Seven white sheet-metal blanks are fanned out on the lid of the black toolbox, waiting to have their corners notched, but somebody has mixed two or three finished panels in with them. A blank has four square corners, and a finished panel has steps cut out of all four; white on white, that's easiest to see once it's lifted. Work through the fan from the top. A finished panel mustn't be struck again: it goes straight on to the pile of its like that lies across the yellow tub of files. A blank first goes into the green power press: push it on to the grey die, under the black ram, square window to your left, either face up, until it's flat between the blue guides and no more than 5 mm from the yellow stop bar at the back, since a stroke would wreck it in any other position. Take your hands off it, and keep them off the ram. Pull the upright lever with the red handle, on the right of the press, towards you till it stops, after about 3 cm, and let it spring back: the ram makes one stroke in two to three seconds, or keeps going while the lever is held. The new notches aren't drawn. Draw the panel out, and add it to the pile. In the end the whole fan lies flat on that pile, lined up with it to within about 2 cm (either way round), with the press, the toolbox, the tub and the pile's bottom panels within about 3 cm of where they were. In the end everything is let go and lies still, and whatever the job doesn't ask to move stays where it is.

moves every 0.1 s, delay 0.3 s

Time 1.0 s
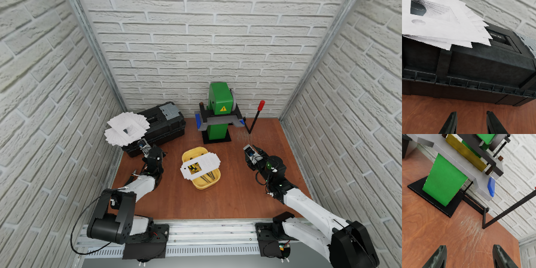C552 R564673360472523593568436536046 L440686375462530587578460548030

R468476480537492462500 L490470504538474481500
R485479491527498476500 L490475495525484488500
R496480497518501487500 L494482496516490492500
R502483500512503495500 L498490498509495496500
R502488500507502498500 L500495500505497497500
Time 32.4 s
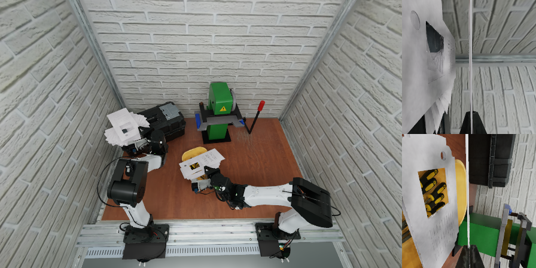C552 R511690344458536583484407533002 L424667391427500569500400501002

R497509497500499501499
R495499498500499502499
R497501498499499501533
R498503497499499500533
R499510496495499497522
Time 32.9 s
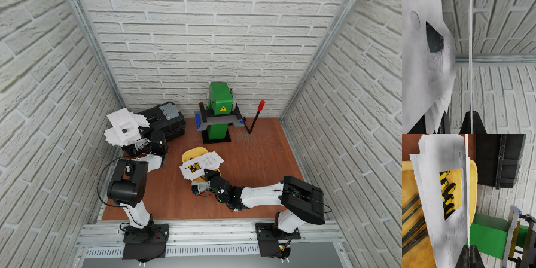C552 R511696344458537583483407533002 L424667391427500569500400501002

R501517494492499495500
R503527492484498490500
R505535490478498487500
R506535490472498484500 L501500499500501500499
R509533488468499483500 L503499497500502500499
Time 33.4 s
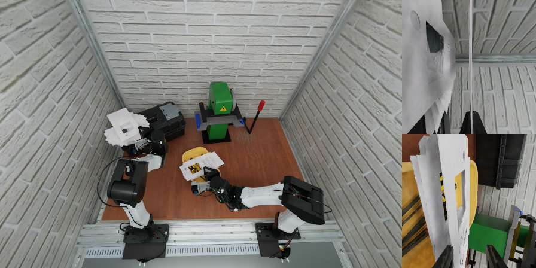C552 R511697343459539582482408535033 L424667391427500569500400501002

R511528490468500483500 L517494485500512500499
R512526489469500483500 L531490472500522500499
R513527489471499483500 L550480455501535500499
R513528489472499484500 L565470448503544499499
R513528489476500485500 L573470445503550499499
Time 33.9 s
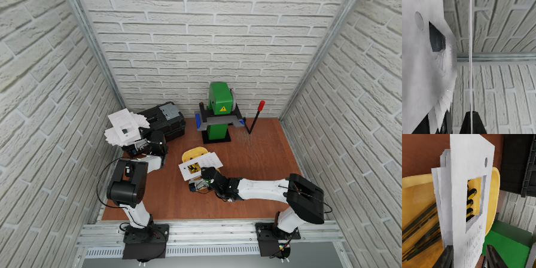C552 R508699343463562569472422555033 L425668388430502571500400502002

R513527489479501486500 L576477446500553501499
R513517486484501490500 L578487446497554503499
R513507485489500493500 L581495445494555504499
R528493482496501497500 L583500443493556506499
R540479481503501501500 L584503441492556506499
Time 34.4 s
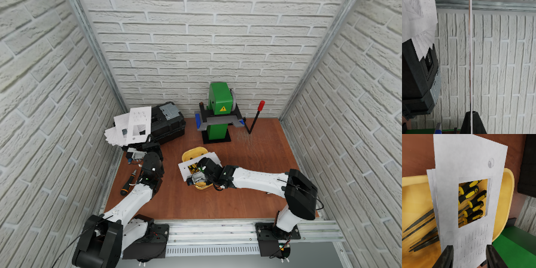C552 R507699345469577556466436569033 L447652366476494597498400494002

R562468486514503507512 L583513449492551506499
R573466495523503511512 L583515456494547505499
R576465503532504514507 L581523473496538503499
R572461510539504516500 L577526486499531501499
R555451513545503519500 L574529495502525499499
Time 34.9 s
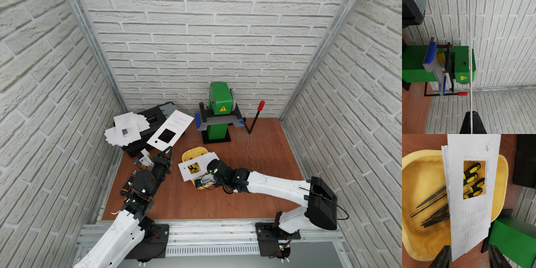C552 R519690340465571561471430565041 L476648345540496591498400497002

R541443515550502521500 L571527498505522496499
R519451519541501517500 L563511497508519492499
R505460521531499512500 L555495497511517489499
R494468516519497508500 L536476496513512486499
R492482509511496504500 L523467497513508486499
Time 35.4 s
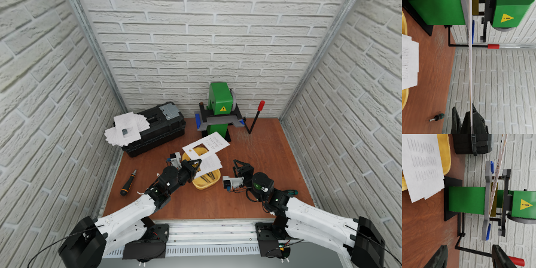C552 R547676343459523589495403523045 L508671342571516568510401512002

R494492501505495502500 L512460497513505487499
R496498500502496501500 L507461498511503489499
R496506500499497499500 L505469498509502491499
R496509500498497498500 L504476497507502493499
R496511500498498497500 L504478497506502494499
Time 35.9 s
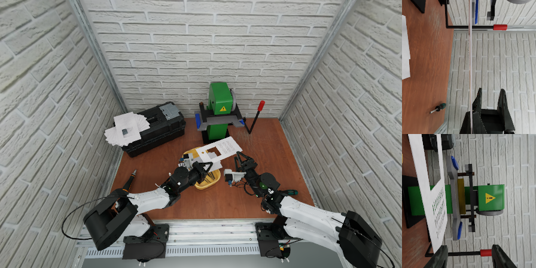C552 R547665349459498591505400500045 L519675342579510560507401507002

R496512500497498497500 L503481497505502495499
R497511500497498497500 L503483497505502495499
R499509499498498498500 L502487498504501496499
R500508499 L501491498502501498499
R501508499 L500495499
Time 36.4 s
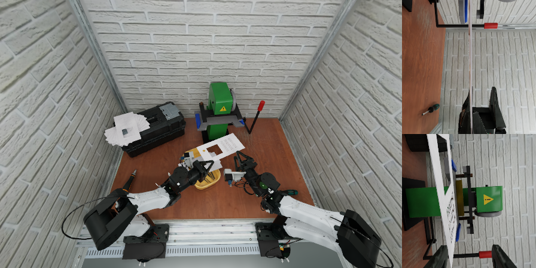C552 R546665349458498591505400500045 L520671342580504560503400503002

R500506500
R501504500
R501502500 L499502500
L499503501
L499504501
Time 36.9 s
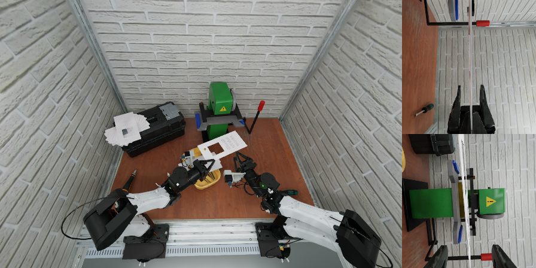C552 R546667349456499590504400501045 L521667341581500558500400500002

L499503501
L499502501
hold
hold
hold
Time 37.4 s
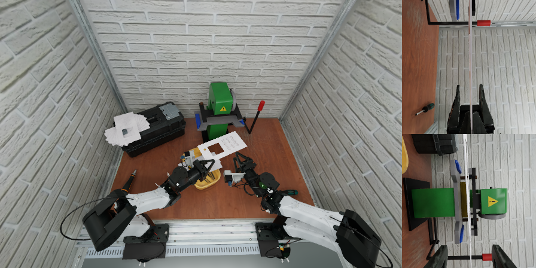C552 R546668349456500590503400502045 L521668341581501558500400501002

hold
R497495504
R493492508502501501500
R486493515
R480491521503500500500
R482484519505500502500
R486480515506500503500
R492483507506500504460
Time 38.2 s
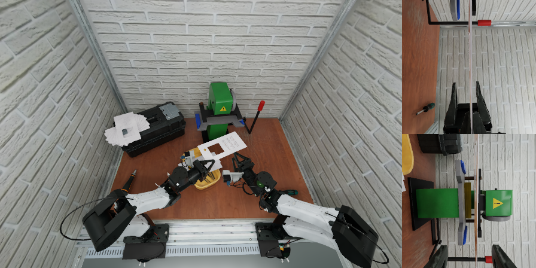C552 R544671351456504590500400504045 L521668341581501558501400501002

R495489504504500503460
R497490502503500502475
R497496502 L500496499
R496498502 L500497500501500499515
R497498502 L500497500501500499515
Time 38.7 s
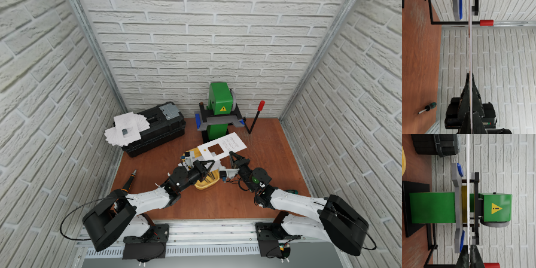C552 R541669354456501590501400501002 L521669341581502558501400502002

R497498502 L500498500501500499511
R497496502
R497496502
R497496502
R498496502 L498500499500500500534
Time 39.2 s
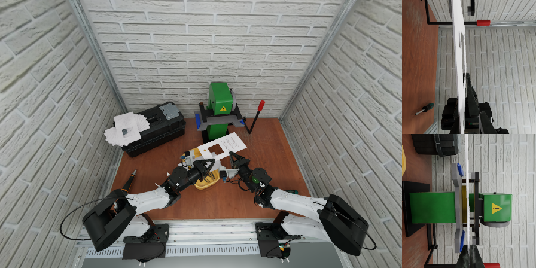C552 R541669354456501590501400502002 L521667341581500558500400501015

R499497501 L497499498500500500534
R500495501 L491498493499500501518
R501491501502500503499 L485500488498500503500
R503496503502505502499 L471504486498497504500
R507505505500510501499 L459511486498494505500
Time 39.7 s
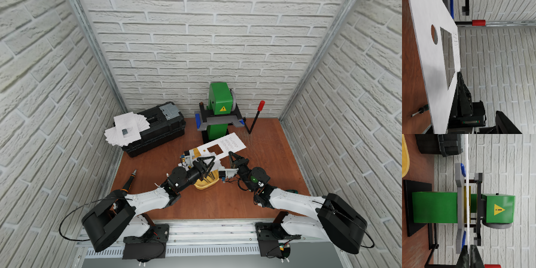C552 R540670355456503590499400502002 L520665341581497558498400498049

R513518516499522499499 L449522509499482508500
R517523526499531499499 L444533532499472511500
R515512537502528501499 L439550554496462516480
R513496545506522504499 L433553563496455518480
R509483543508512507499 L424547560498452518490
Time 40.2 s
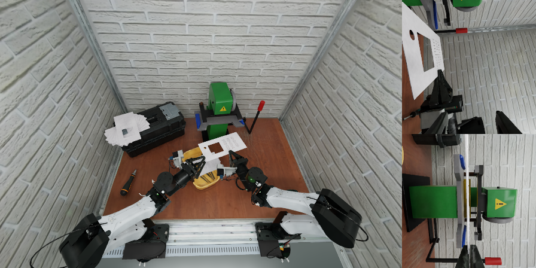C552 R541673358467504594498400503002 L507656337576488564494401489049

R506483539507506507499 L416539553499450517500
R502488523505502505499 L408530544500449517500
R497492511504499504499 L405528537499448517500
R496495503503497503499 L402526526496448518500
R496495501503497503499 L401522518494447518500
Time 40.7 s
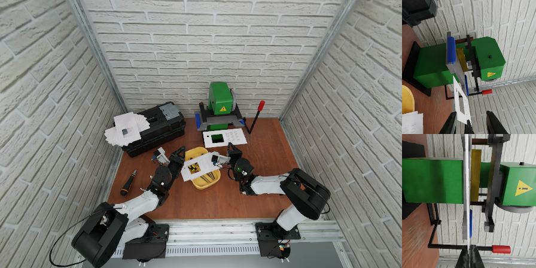C552 R544677374490503599497400503002 L481668360532497595517402491030

R496494501502497503499 L406515512494450516500
R496495501502498503499 L411514510492454514500
R496495500502498502499 L431516510491466511500
R497495501502498502499 L450516510491477508500
R498497500 L473517507492487505500
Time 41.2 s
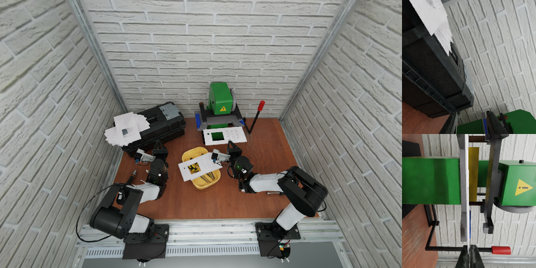C552 R544676376489502599498400502002 L446673372471497596536407508030

R499498500 L486518503492493503500
L493519500491496502500
L494519499491497502500
L495520499491497502500
L495520498491497502500
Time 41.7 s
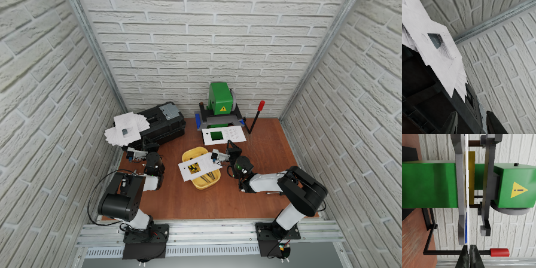C552 R543675376487500599500400500002 L432672376450495586539409517030

L495520498491497501500
L496520499492498501500
L497518499493498501500
L498514499495499501500
L499508498497500500500
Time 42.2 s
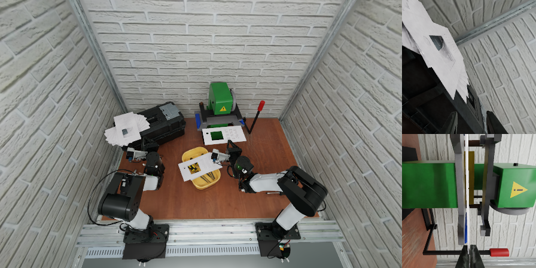C552 R543675376487500599500400500002 L431673376448496586539410519030

L500503498
L500502498
hold
L500498499
L501497499
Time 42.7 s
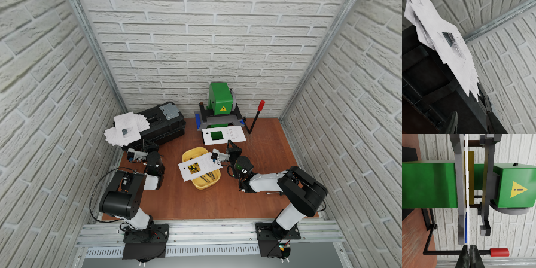C552 R543675376487500599500400500002 L430677376447501585540412525030

L501497500
L501496500
L501496500
L501496500
L500498500
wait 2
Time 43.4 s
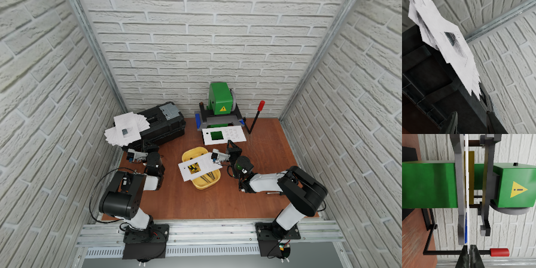C552 R543675376487500599500400500002 L430678375447501585540412526030

hold
R500502505 L498500504503500495500
R499503511 L496501507506500489500
R498502525 L491501516514500477500
R494499536 L487500525520501467500
R492499543 L487501532520502468500
R490503544499498500499 L487503533517503472500
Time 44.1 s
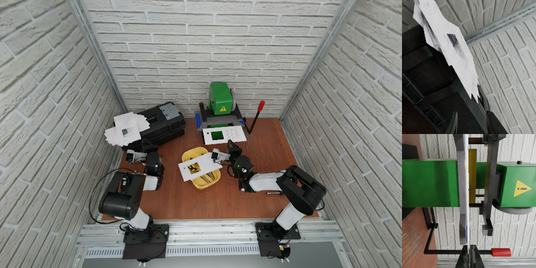C552 R544676378488500599500400500002 L429677375446501584533408522030

R489507542498497499499 L492505528510503482500
R489508541498497499499 L494505524504503490500
R490508536498497498499 L499504516501503496500
R491508532498497498499 L501503512500503498500
R492508524498497498499 L502504508
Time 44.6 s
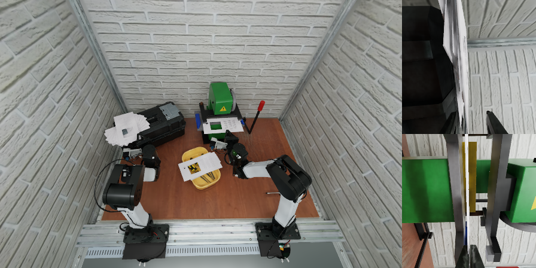C552 R543676396490498600501400498002 L422676384445499583502400501030

R493506519498498498499 L502504508
R495505512 L501504507
R496503508 L501504507
R496502507499499500515 L501504507
R496501507500499500515 L501504507
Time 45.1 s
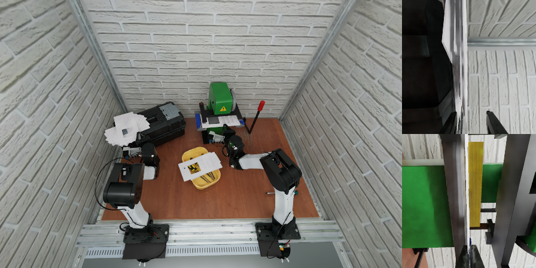C552 R541677406489499599501400499002 L422676386446499584499400499030

R497500505500499500540 L501504506
R498502500499499499539 L500503503
R499499490498499499525 L500501501500500500470
R500497482498499499506 L500500501500500500470
R507494469497499503500 L500500500500500500489
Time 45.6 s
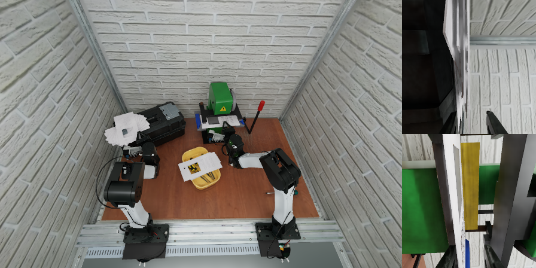C552 R540676408488497599502400497038 L422677388447500585499400500030

R514489459497499508500
R527481463496498527500 L500498500
R539476472495498544500 L500495500
R552474484493498560500 L500485499
R561478491490497569500 L500475497
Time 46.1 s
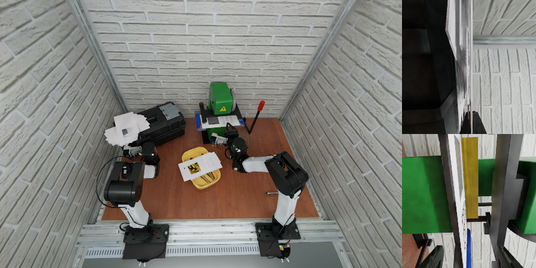C552 R544675400488499599506400500053 L422677388447500585499400500002

R560483493487495574500 L500470495
R555488493486492577500 L500466494
R546493502486490569488 L500471496504500500499
R540497511486490561488 L500478497504500500499
R530500527487490546493 L500483498504500500499
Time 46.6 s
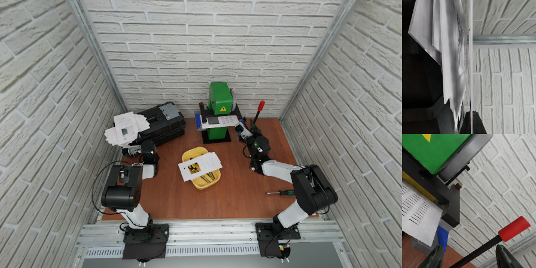C552 R569659396493493600573432500053 L422674388447504585499400504002

R523495538490491534500 L500483498505500500499
R513501537491492523500 L500480498506500500499
R507512530490493515500 L500479498507500501499
R500519515490494509500 L499480498507499501499
R497517507492495504500 L499483499506499501499
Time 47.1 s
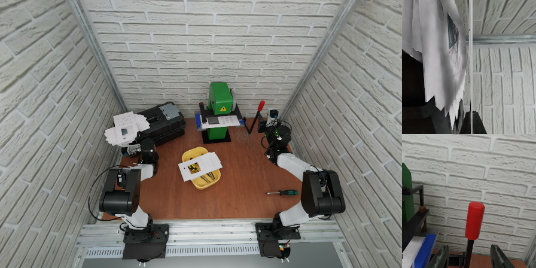C552 R589648404493492599599489506042 L422673387447506585499400506002

R496514503493497502500 L499488499504499501499
R496513502494498501500 L500492499
R497512503494499500500 L500496499
R497511502495499500500
R497510502496499499500
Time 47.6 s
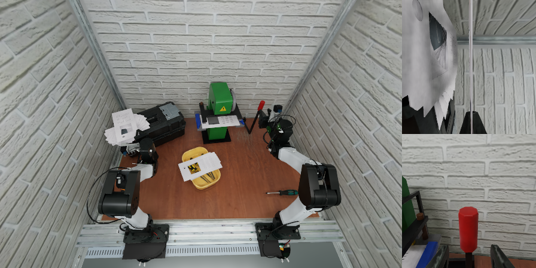C552 R590650409489495599599500511042 L422668387448501585499400501002

R498508502497499499500
R498505501
R499502501
hold
R500498500
